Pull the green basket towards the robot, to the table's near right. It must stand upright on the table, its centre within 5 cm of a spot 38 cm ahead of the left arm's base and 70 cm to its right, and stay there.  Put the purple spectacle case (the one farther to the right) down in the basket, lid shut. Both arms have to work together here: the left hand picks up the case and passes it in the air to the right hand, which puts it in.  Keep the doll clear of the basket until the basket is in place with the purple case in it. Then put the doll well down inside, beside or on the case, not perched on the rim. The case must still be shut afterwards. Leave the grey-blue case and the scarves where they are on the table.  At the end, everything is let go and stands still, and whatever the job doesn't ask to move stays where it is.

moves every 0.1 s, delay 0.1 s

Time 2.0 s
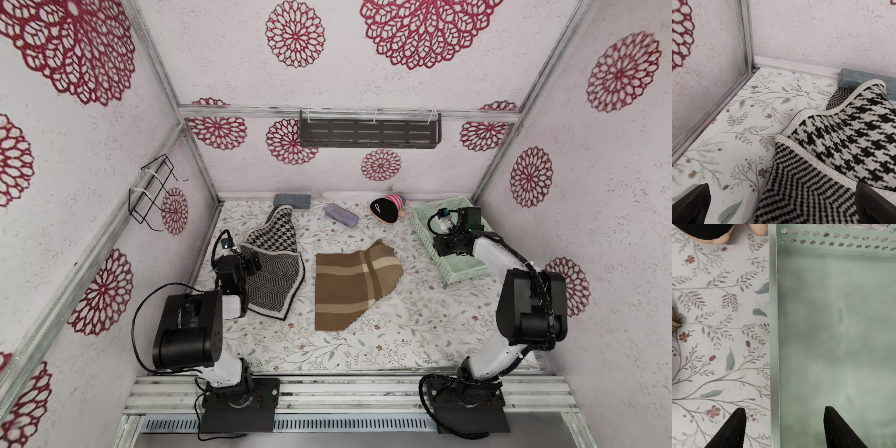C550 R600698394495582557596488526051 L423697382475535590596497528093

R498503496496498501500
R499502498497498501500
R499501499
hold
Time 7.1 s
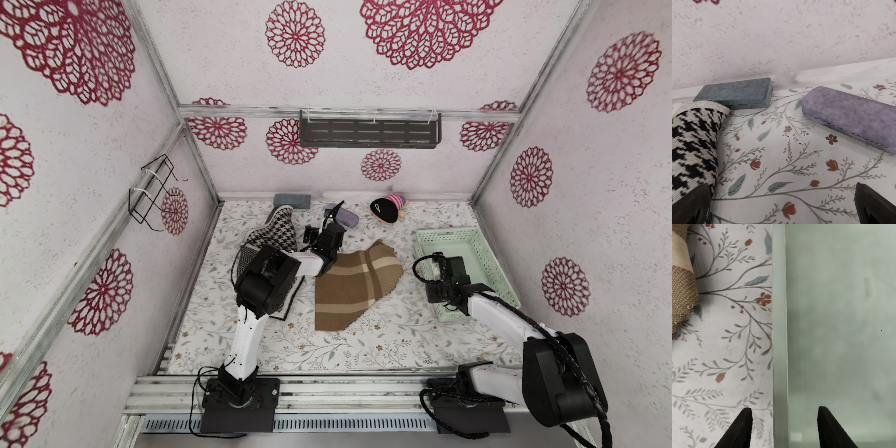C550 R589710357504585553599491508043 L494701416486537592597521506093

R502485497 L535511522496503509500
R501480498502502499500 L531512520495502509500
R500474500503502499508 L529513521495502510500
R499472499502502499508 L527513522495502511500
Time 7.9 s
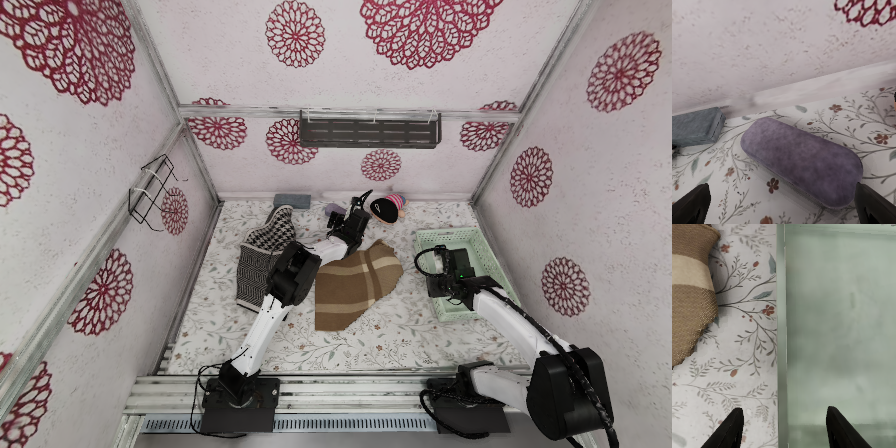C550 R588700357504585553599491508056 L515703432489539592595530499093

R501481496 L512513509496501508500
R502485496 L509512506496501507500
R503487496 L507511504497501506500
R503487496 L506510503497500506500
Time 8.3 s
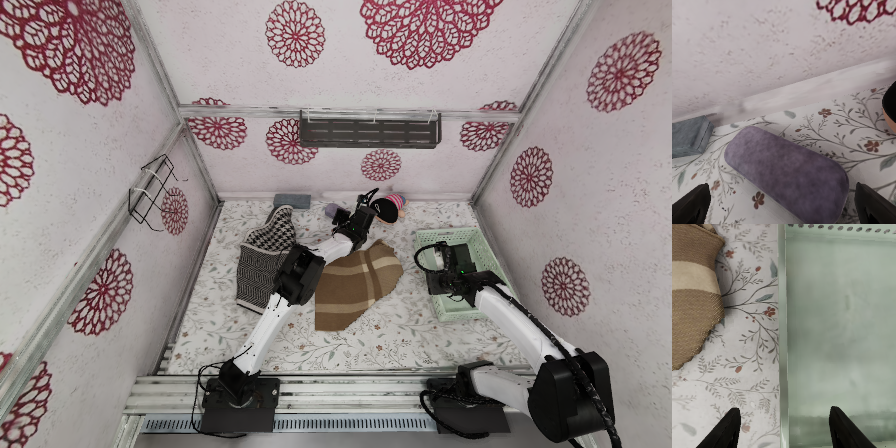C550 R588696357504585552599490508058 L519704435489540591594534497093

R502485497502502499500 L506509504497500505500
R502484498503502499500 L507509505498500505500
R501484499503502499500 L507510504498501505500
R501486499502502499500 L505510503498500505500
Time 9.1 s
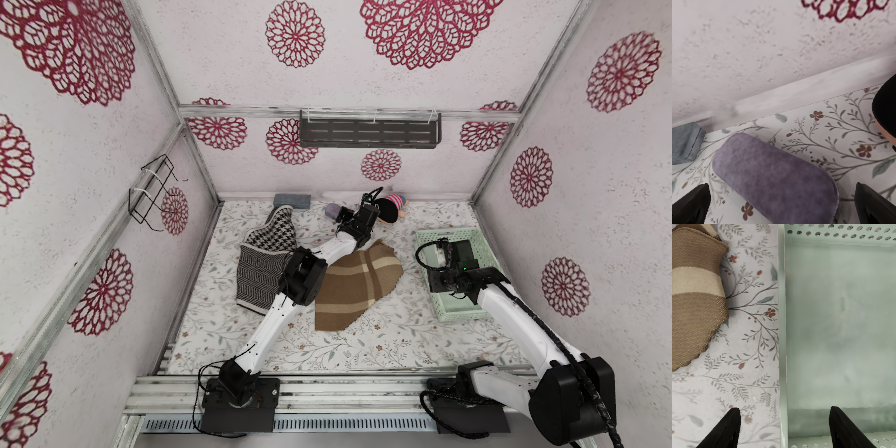C550 R588692356504585552599490508058 L523705438489541590593537495093

R502494499502502499500 L501506500499500503500
R502494499503502499500 L501506500
R502493499503502499500 L501506500
R502493500503502499500 L501506500
R502493500503502499500 L501506500
R502494500503502499500 L501506500
R502493500503502499500 L501506500
R502494500503502499500 L501506500
R502494500503502499500 L500506500
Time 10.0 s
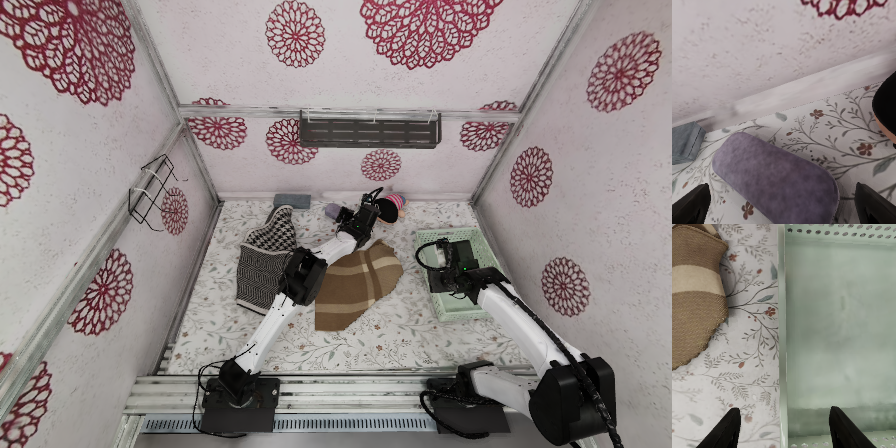C550 R588692356504586552599490508058 L523706438489542590592538494093

R502494500503502499500 L500504500
R502493500503502499500
R502494499503502499500
R502494500502502499500
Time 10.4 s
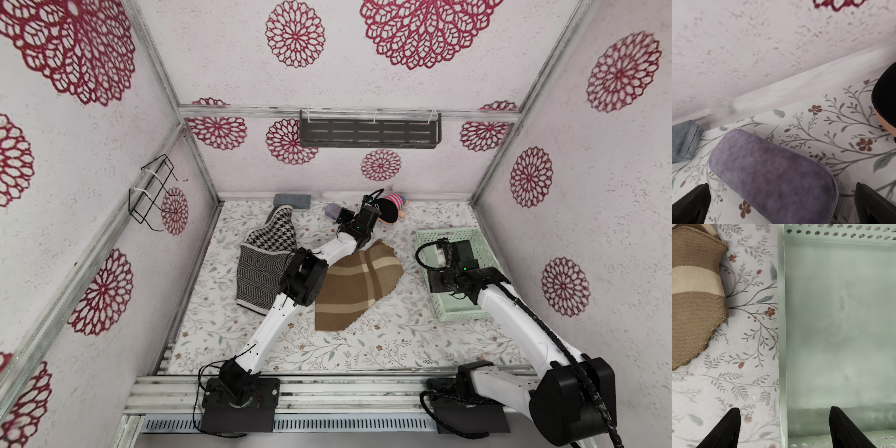C550 R588692356505585552599490508058 L523707438488542590592539494093

R502496500
R502496500
R502496500
R502496500
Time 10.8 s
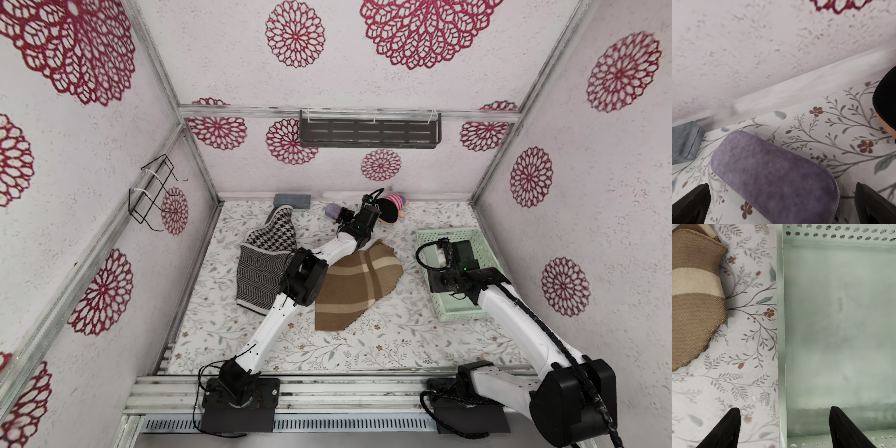C550 R588691356505585552599490507058 L523707438488542590592539494093

R502496500
R502496500
R501496500
R501496500
R500497500
hold
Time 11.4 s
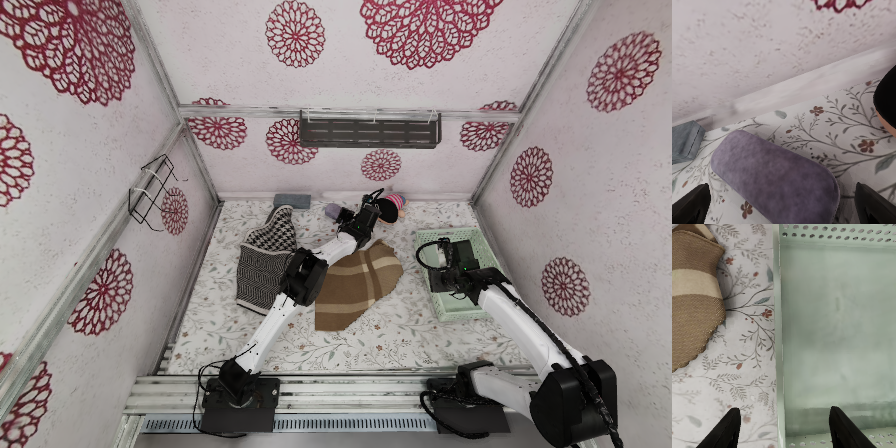C550 R588691356506585553599489506058 L523707438488542590592539494093

hold
L500506501
L499512503500499500500
L499520506
L498526509
L496523511501498499500
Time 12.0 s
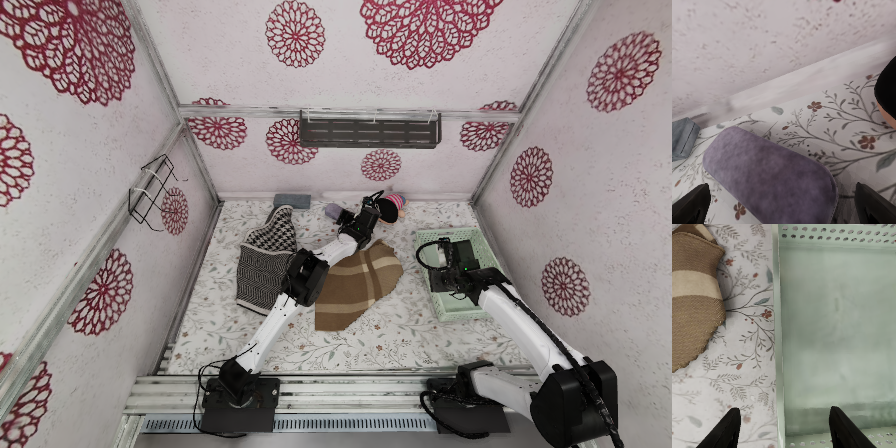C550 R588690356506584553599489506058 L523713439487543589591540494093

L496515514
L495504516502499498500
L491499517
L485502513498499500500
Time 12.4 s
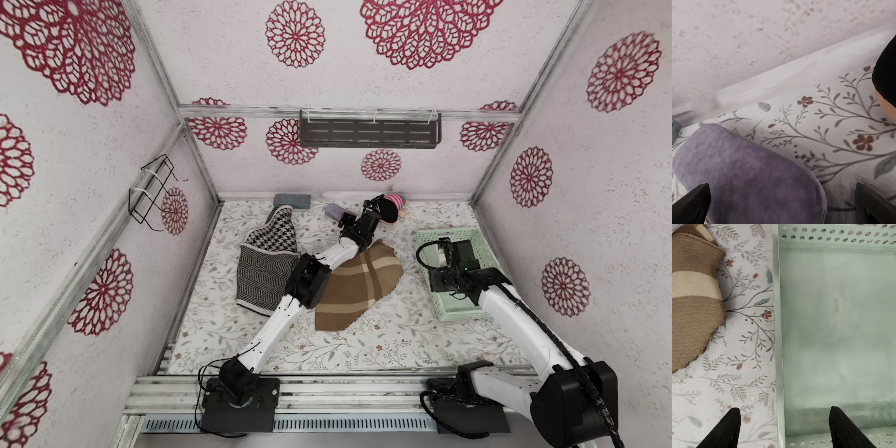C550 R588690356506584553599489506058 L525716441488541590592539495093

L480506510495499500500
L478507505494498500500
L479506502494496499500
L481504499496493496500
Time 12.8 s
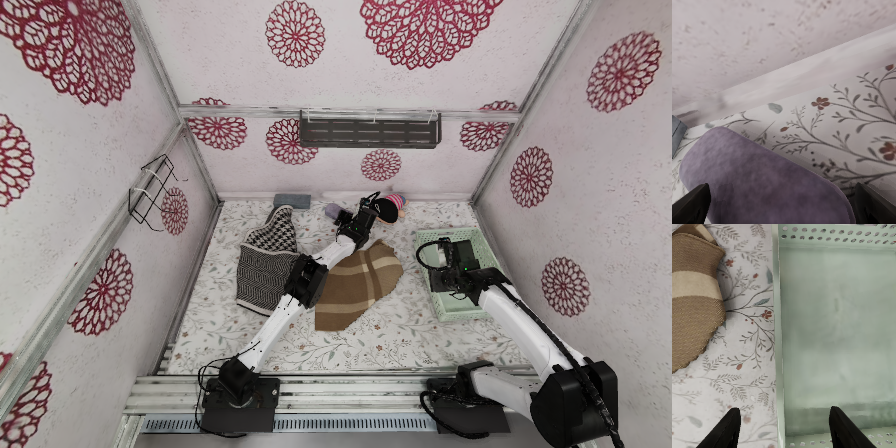C550 R588690356506584553599489506058 L521717444485543589592540496093

L483503497498489492500
L481505496499485489500
L479506495501482486500
L480509495503481482500
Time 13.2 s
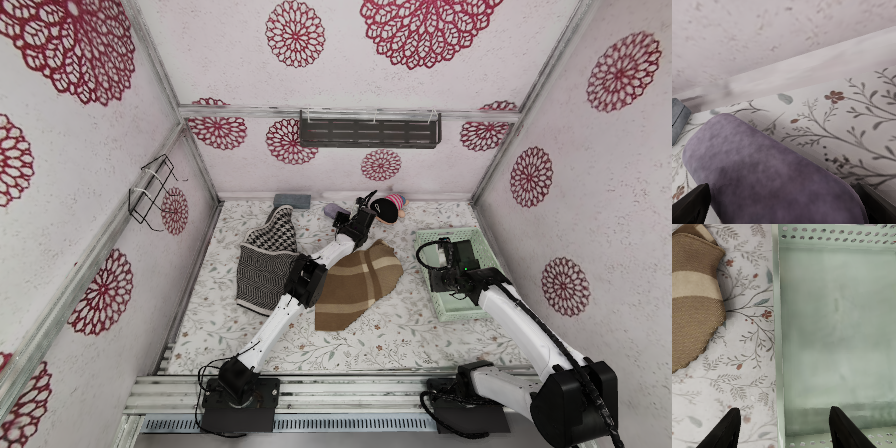C550 R588690356506584553599489506058 L518718443480545587595532505093

L481513494504480480500
L482516493505480480500
L483515492505481481500
L485514493503485485500
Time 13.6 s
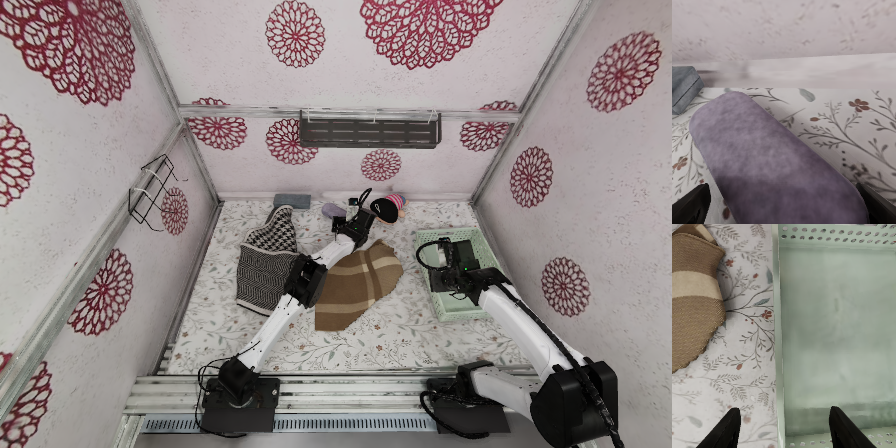C550 R588690356506584553599489506058 L515719442475545586597516520093

L486511493502487489500
L487507494502488491500
L486506494502488493500
L486505494501489495500
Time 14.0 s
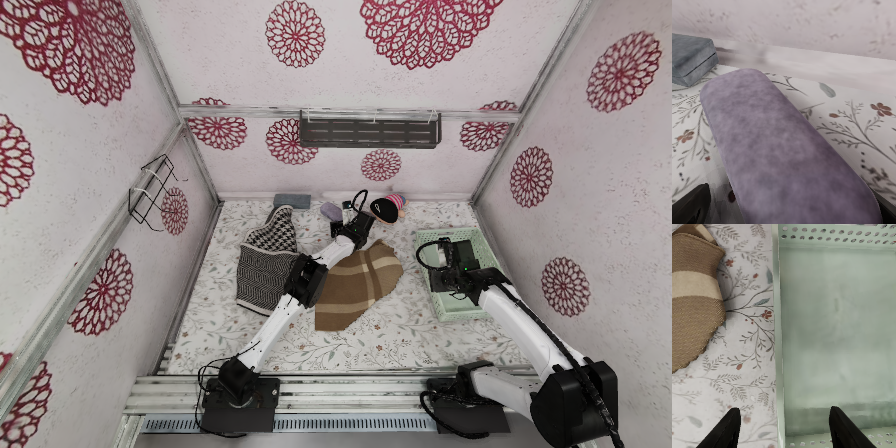C550 R588690356506584553599489506058 L512722440470546584595504531093

L486505494500490497500
L488504495500493499500
L490504496500495500500
L492504497500496500490
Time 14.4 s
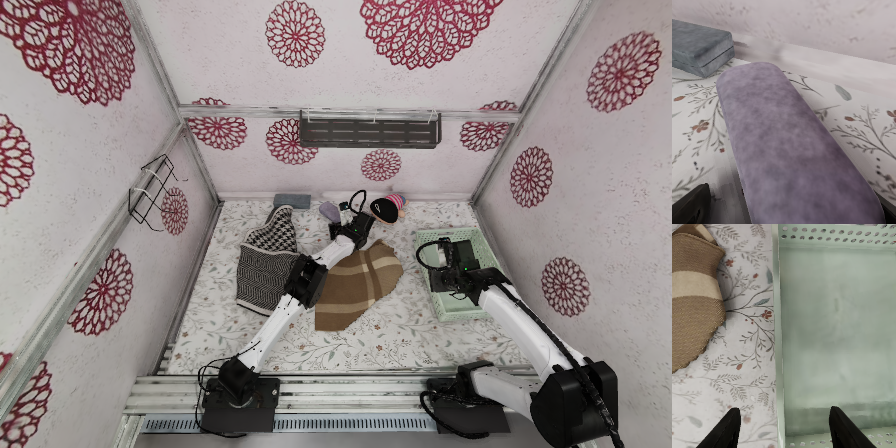C550 R588690356506584553599489506058 L510722439466546582593500538093

L493503498500497500490
L493502498499497500495
L494503498
L494502498
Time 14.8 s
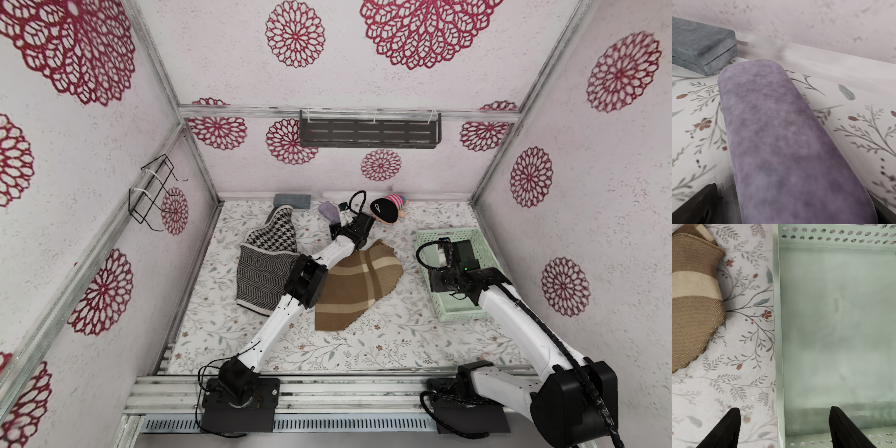C550 R588690356506584553599489506058 L510722439465546582592500539084

L494502498
L494503498500498501460
L494503499500498501460
L494503499499498501460
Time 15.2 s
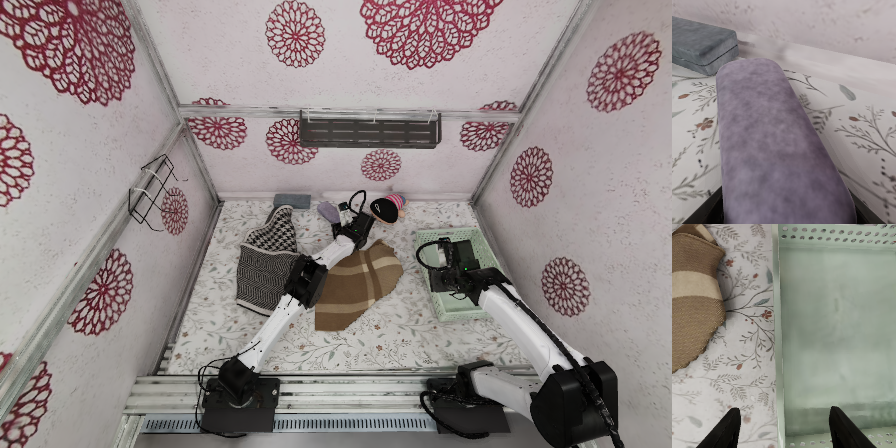C550 R588690356506584553599489506058 L510722439465546582592500539065

L495503498499498501460
L495503498499498501460
L495503499
L494503499
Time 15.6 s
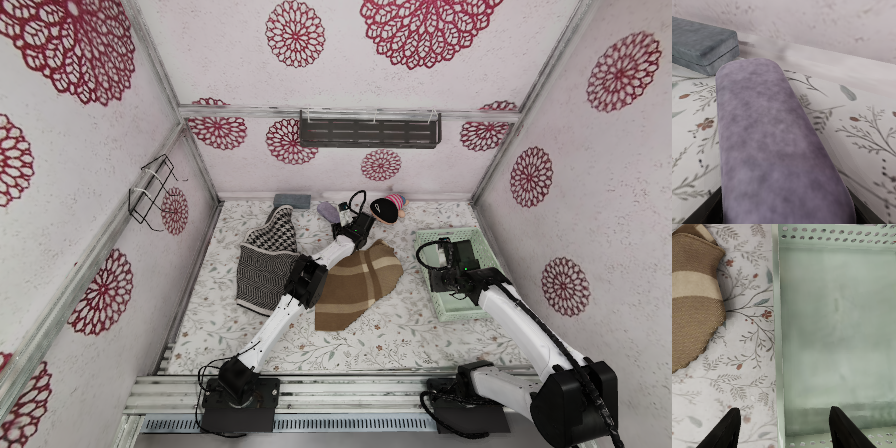C550 R588690356506584553599489506058 L510722439465546582592500539065

L494503499
L495503499
L495503498
L495503499
L495503499
L494503499
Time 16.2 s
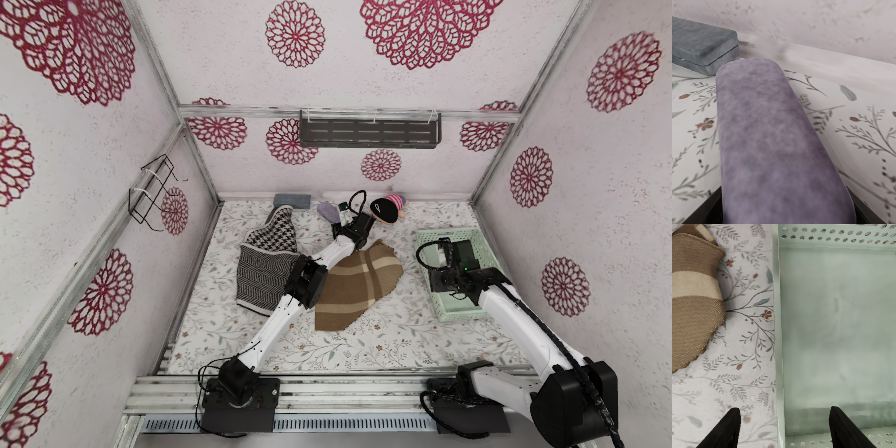C550 R588690356506584553599489506058 L510722439465546582592500539065

L495503498
L495503498
L495503498
L494503499
L494503499
L494503499
L495503498
L495503498
L495503498
L494503499
L494503499
L495503498
L495503498
L495503498
L495503498
L495503498
L495503498
L495503499
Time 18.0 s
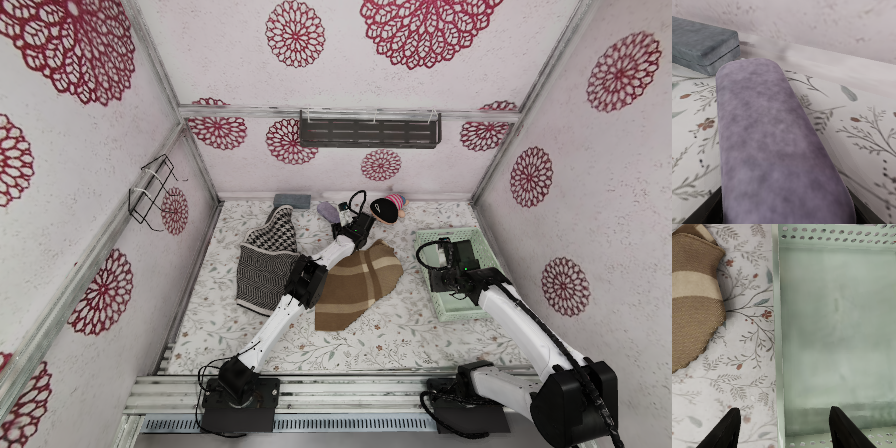C550 R588690356506584553599489506058 L509722439464545582592500540065

L496503499
L497503499
L497503499
L498496497
L500489495
L502480489498503502490
L504470483498506503490
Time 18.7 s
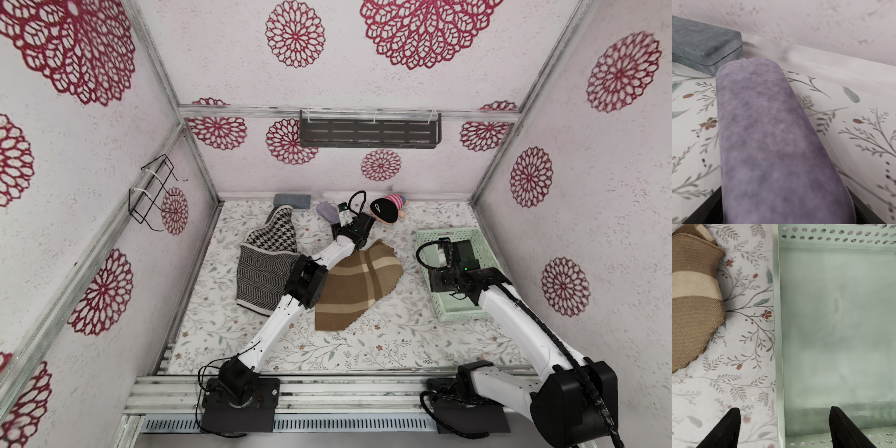C550 R588690356506584553599489506058 L509722438463545581591500541065

L506460476499511504490
L513450475501516503490
L517450486504515500490
L520444487507518498490
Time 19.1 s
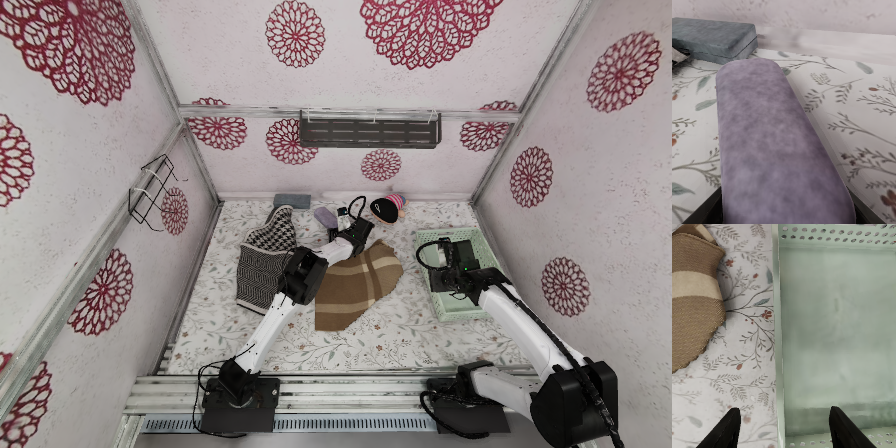C550 R588690356506584553599489506058 L506721428465549580593512534065

L520442484508521498490
L516449485507518498490
R493500504499502503500 L520446484508521498490
R486499508497504505500 L524446481509523498490
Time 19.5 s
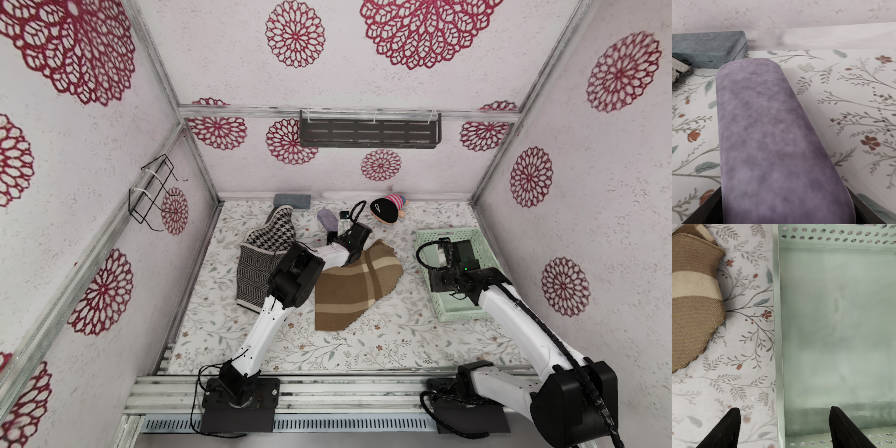C550 R588690356506584553599489506058 L507715420475549583597517519065

R487499508497504505500 L520454482508520498490
R481501512494506507506 L523456480508521498490
R475502513492509509506 L526457477509523498490
R476502512492508509500 L521462479508520498490
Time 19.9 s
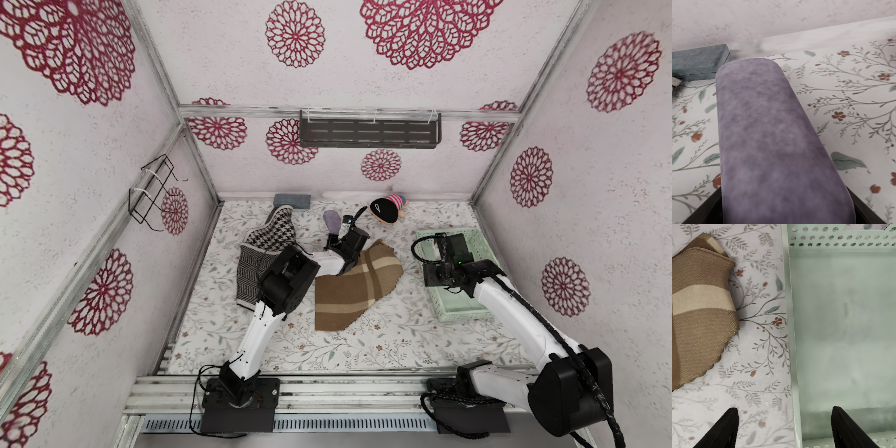C550 R582689361504586551600495502064 L510712410490549586598522499065

R473502513491510511506 L523462478508521498490
R471503513489511512506 L525461478509521497490
R469503514489511512500 L522464477508520497490
R465505514488511513505 L524463475508521498490
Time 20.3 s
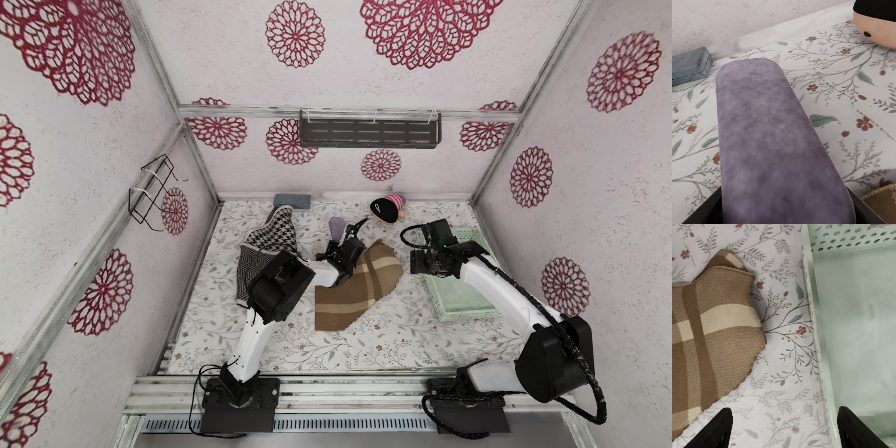C550 R574687366500589546600503494069 L511711401500550586595526485065

R465505512487512514505 L525463473508523498490
R468505511487511513500 L523464475508521497490
R465506511487512513506 L524466473507522497490
R464508510486512514506 L525466471507523497490
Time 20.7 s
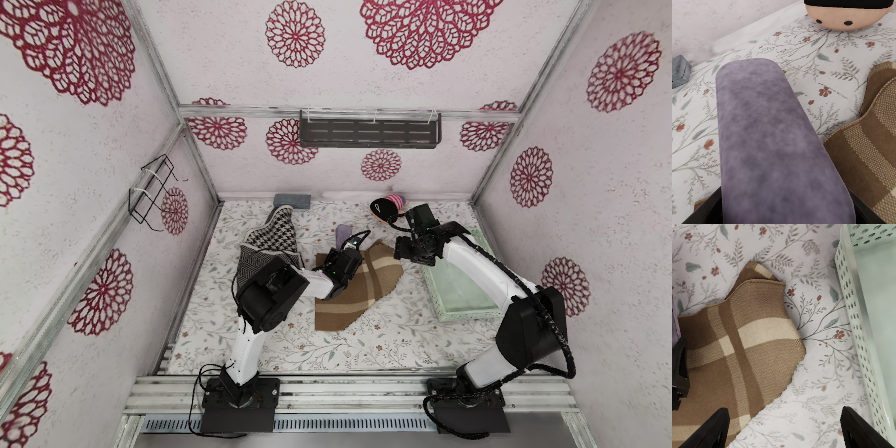C550 R563686373493592540598515483075 L514710391513551585590530468065

R466509509486511512500 L523468473507521497490
R465511508485511513505 L523468474507521497490
R464512506485512513505 L523468477507520497490
R465513504486511512500 L521469479507518496490
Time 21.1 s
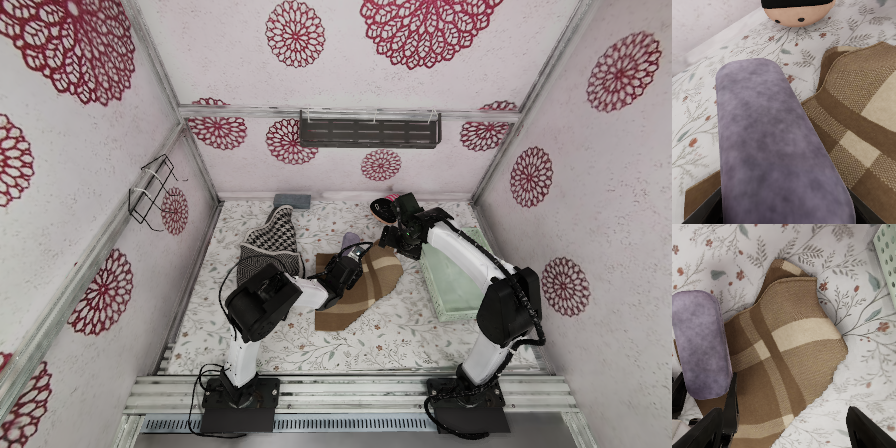C550 R552685379485593533593525472082 L517710381525553581582533453065

R468514502486510511505 L520469482507516496490
R474515500487508509505 L519470486507513495490
R478514500489507508500 L517470490506512494490
R481514498490506506500 L516471492506510494490
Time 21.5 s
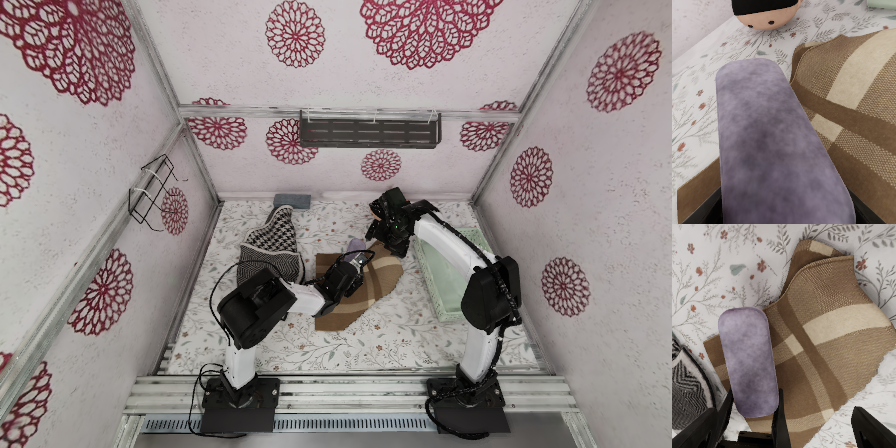C550 R542686382478594527587532461088 L519709375533554577575535444065

R486513497491505504500 L514471495506509493490
R488512498492504504500 L514472497506507493490
R490513498492503503500 L513473499506506493490
R490513498493503503500 L513472500506505492490
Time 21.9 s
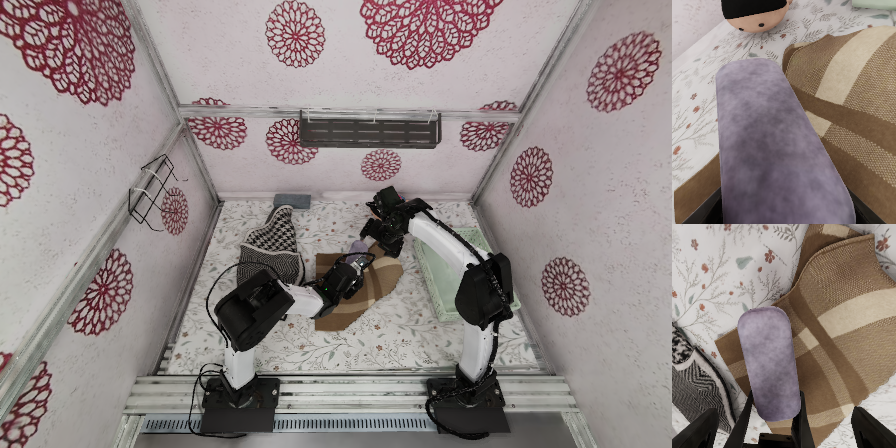C550 R537687382474593524582535455088 L519709373535555576572536441065

R489514498493502503500 L512472501506505492490
R489514498493502502500 L512472501506505492490
R490513499494502502500 L512472501506505492490
R493512499494501501500 L512472501506505492490
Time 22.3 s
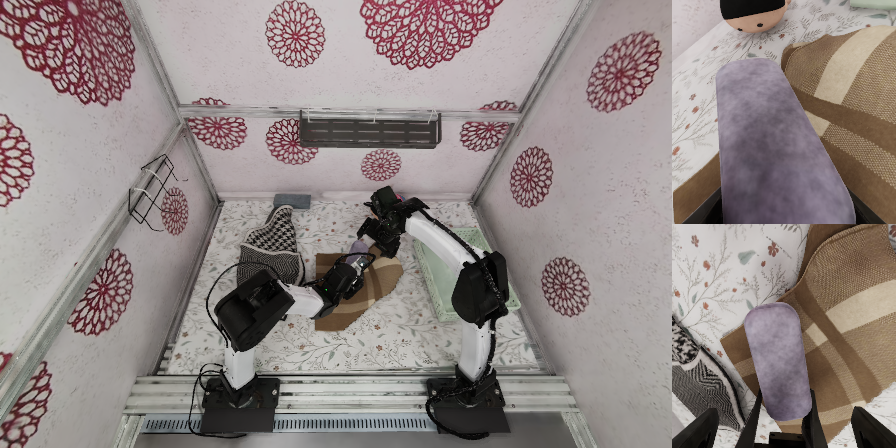C550 R534688383472593523580536453088 L520709373535555576572536440065

R497512497494501501500 L512471501506504492490
R498511498495500500500 L511474502506504493490
R499512497495500500500 L509479501505503494490
R499512497495500500500 L509482501504503495490
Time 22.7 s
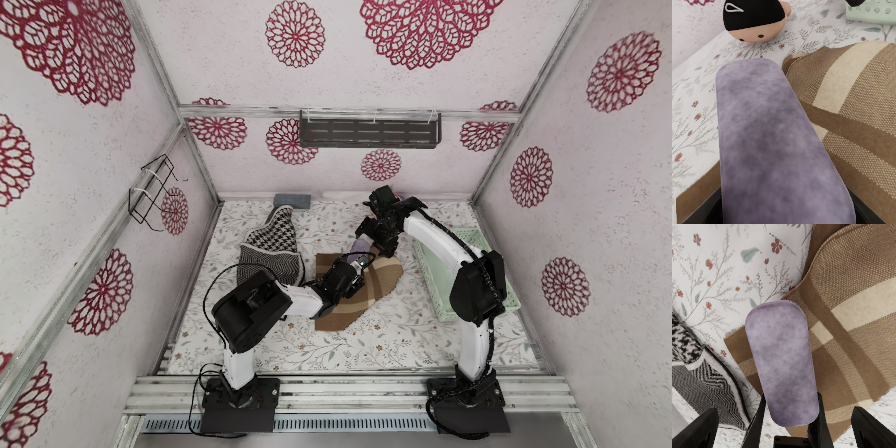C550 R534687383471593522580536452088 L520706373538552576572535440065

R499512497495500500500 L508482501504503495490
R500512497496500499500 L508483501504503495490
R500512498496500499500 L508483500504503495490
R500513497496499499500 L508483500504503495490
R500512497496499499500 L508483500503503495490
R500512497496499499500 L508483500503503495490
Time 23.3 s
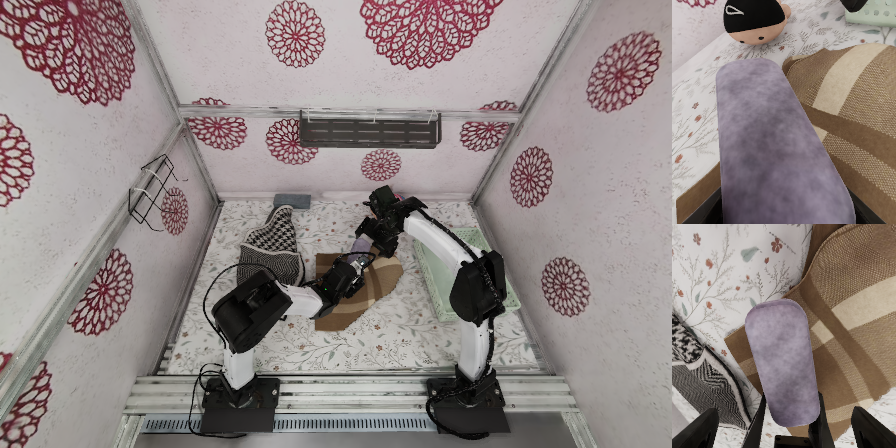C550 R533687383471593522579537451088 L521706373538552576572535440065

R500512498496500499500 L508483501503503495490
R500512497496500499500 L508483501503503495490
R500512498496500499500 L507483501504502495490
R500512498496499499500 L507483501504502495490
R500512497496499499500 L507483501504502495490
R500512497496499499500 L507483501504502495490
R500512497496500499500 L507483501503502496490
R500512497496500499500 L507483501503502496490
R500512498496500499500 L506484501503502496490
R500512497496499499500 L506486501503502496490
R500512497496499499500 L506487501503502496490
